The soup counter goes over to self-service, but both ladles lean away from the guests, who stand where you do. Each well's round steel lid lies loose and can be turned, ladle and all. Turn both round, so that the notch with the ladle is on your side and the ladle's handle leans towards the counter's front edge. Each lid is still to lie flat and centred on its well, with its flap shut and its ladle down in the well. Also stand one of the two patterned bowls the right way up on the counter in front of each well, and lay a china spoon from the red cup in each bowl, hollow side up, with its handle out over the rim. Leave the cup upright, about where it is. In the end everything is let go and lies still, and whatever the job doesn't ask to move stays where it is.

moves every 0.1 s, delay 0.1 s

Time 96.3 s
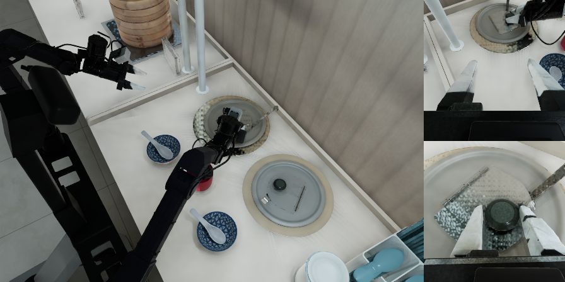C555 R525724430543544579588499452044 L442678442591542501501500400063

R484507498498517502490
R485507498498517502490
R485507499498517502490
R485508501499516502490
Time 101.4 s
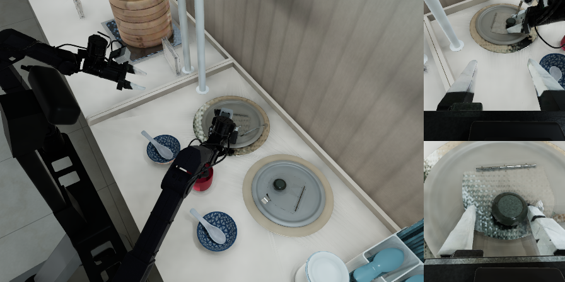C555 R515726429525550583596500471062 L442678442591542501501500400063

R504495500500484499500
R504495501500483499500
R503495501500483499500
R504495501500484499500
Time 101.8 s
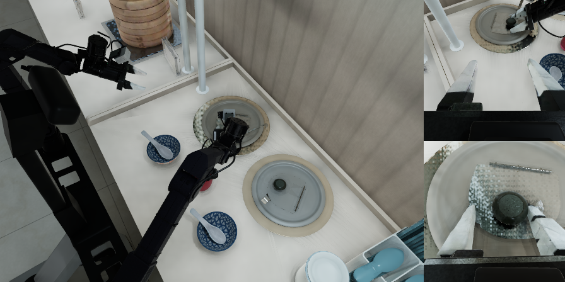C555 R514726428502551586600500497062 L442678442591542501501500400063

R504496502501492499467
R504496504501499499467
R500495504501500499480
R498495504501499498487
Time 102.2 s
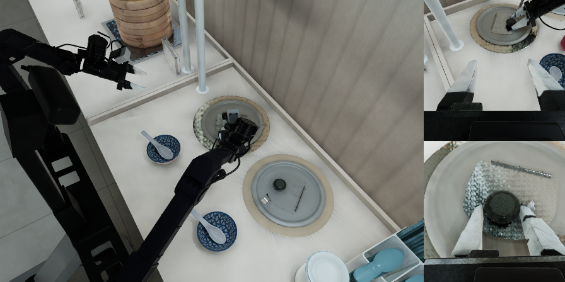C555 R516726428493551586600501508043 L442678442591542501501500400063

R498495504501499498487
R498495504501500498487
R497497504501507498490
R495499504501515498490
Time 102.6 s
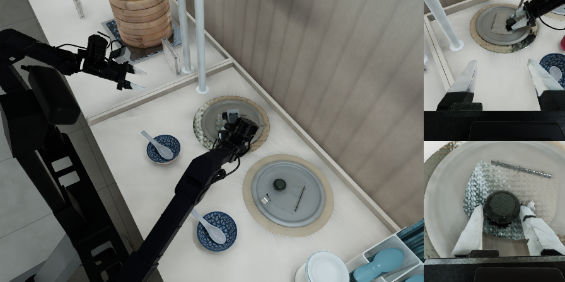C555 R516726428495551586600501506043 L442678442591542501501500400063

R492499502500517499490
R491498501499517499490
R491498501499517499490
R490499502499517499490
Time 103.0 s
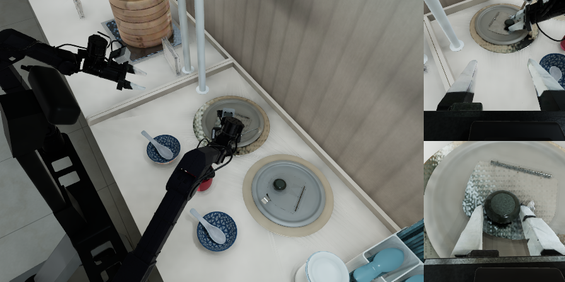C555 R514726429517550585598500481043 L442678442591542501501500400063

R490499503500517500490
R490499504500517500490
R490499504500516500490
R490499505500516500490
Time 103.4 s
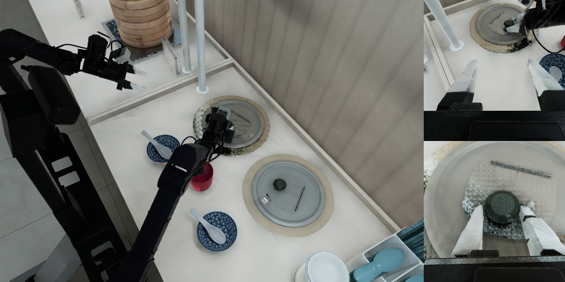C555 R513726430539550577589500455043 L442678442591542501501500400063

R490499506500516500490
R491499507500516500490
R491499508500516500490
R492499508500516500490
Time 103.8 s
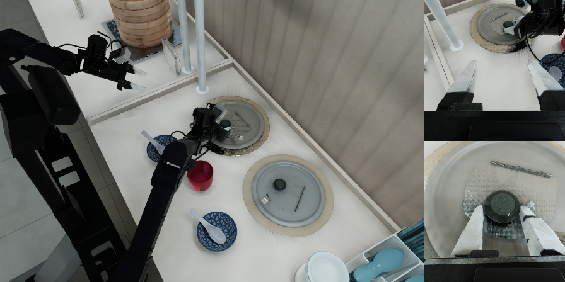C555 R512726431557551564575500434043 L442678442591542501501500400063

R492500509500516500490
R493500509500516500490
R494500508501508500490
R495501506
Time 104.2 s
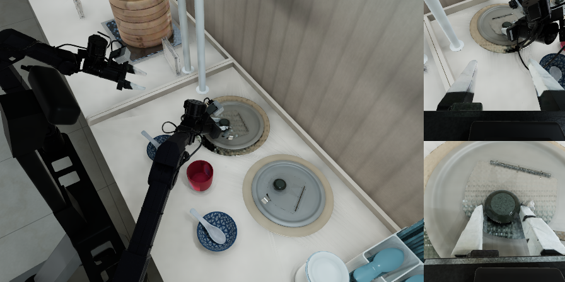C555 R511726432571551548557500418043 L442678442591542501501500400063

R497500504
R496500504
R496500504
R496500504
R497499504
R497500503
R497499503
R497499501
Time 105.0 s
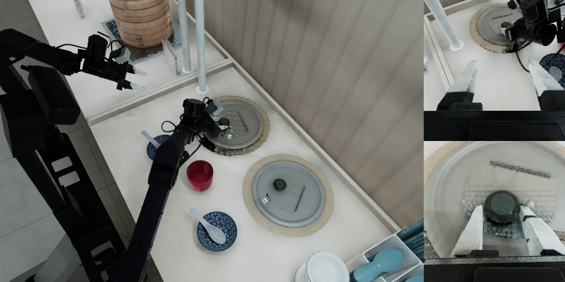C555 R511726433571551548556500417043 L442678442591542501501500400063

R498500501
R498499501
hold
hold
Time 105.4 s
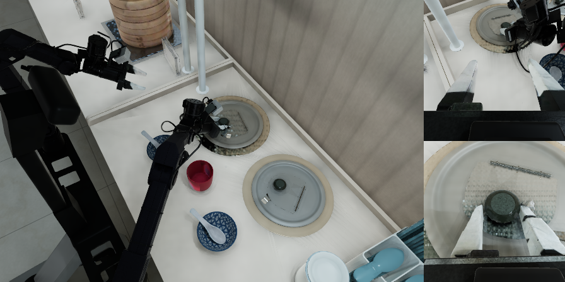C555 R510726433571551549557500418043 L442678442591542501501500400063

hold
hold
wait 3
R501500499500501500520
R501500499500501500520
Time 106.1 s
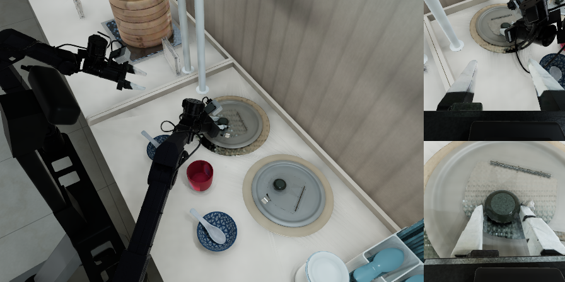C555 R510726433571551549557501418045 L442678442591542501501500400063

R502500499500501500514
R503500499
R503500499
R503500498
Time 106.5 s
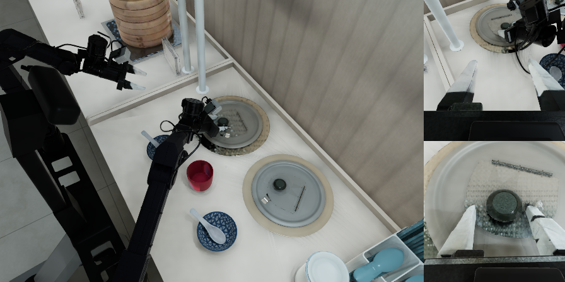C555 R509726434571551549557501418061 L442678442591542501501500400063

R503500498
R499486495
R494471493
R495471495
R495466497503499498500 L513507497500496501500
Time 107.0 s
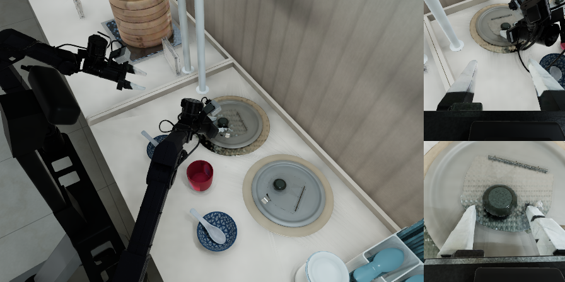C555 R508725431570554547557498418061 L442678442591542501501500400063

R495464495504499498500 L526514495500492501500
R495462492504499498500 L533520489499493501500
R497465497505500498500 L521515491499496501500
R497466494505500498500 L522512492500496500500
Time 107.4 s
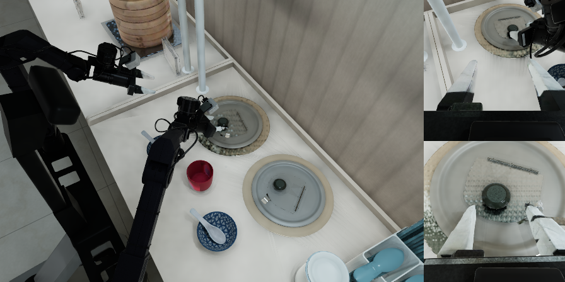C555 R505719428569554548558497419061 L450683441589544510511500401063

R495468489505499498500 L528513494500492500500
R494467486504498499500 L534519490499492501500
R497469492505499499500 L522515491499496501500
R496465486506499498500 L520511492499497500500
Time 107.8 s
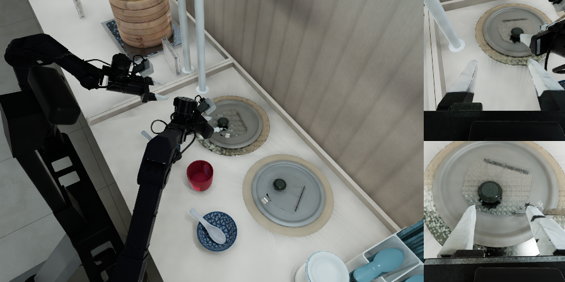C555 R503714423569554549559497419061 L459688439587544520522500402063

R492466477505497498500 L524510494500494500500
R492466476505497498500 L525512493500495500500
R493460476506497498500 L524515492499495501500
R491459473506497498500 L524514493499493500500
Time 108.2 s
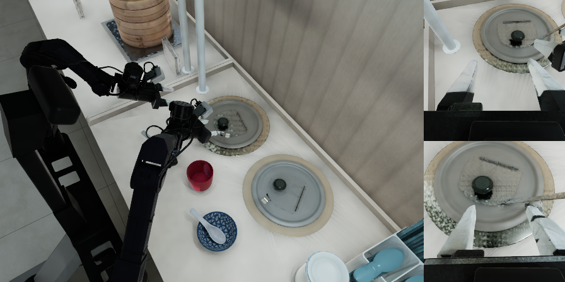C555 R500709415568553551562497421061 L468692437586544526529500404063

R490460470506497498500 L525513492500494500500
R490459470507497497500 L525515492500495501500
R490459470507497497500 L525514492499494501500
R490460470506497498500 L525514492499494500500
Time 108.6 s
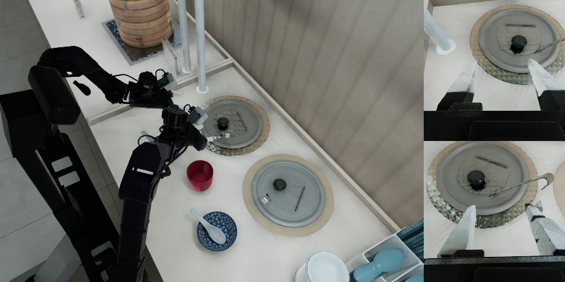C555 R496702404566551555565497424061 L477697436583545535539500408063

R490461470506497498500 L525514492500494500500
R490460469507497498500 L525515492500494501500
R490461470507496498500 L525515492499494501500
R490461469507496498500 L524513492499494500500
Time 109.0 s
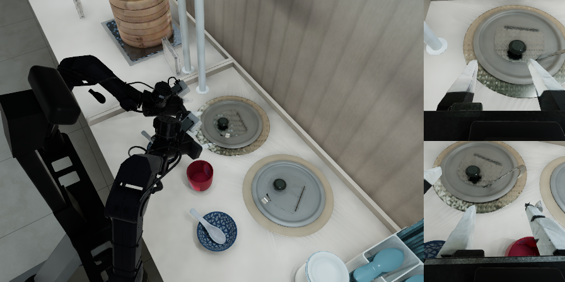C555 R492695392564550559569497428061 L486702434578545542547500412063

R491461468507497498500 L523512493500494500500
R490462469506497497500 L522512493500495500500
R490463469506497497500 L520512493500495501500
R489465468506497498500 L519511493500495501500
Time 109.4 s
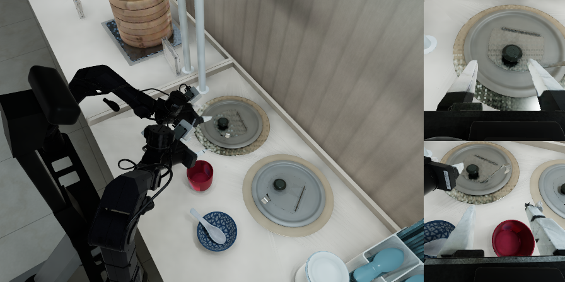C555 R488687380561548563572497431061 L494707432574546549555500416063

R490466470507497498500 L518509493499496500500
R494471479507498498500 L512506495
R495474483506498499500 L509505497500498500500
R495478484504498499500 L508504497
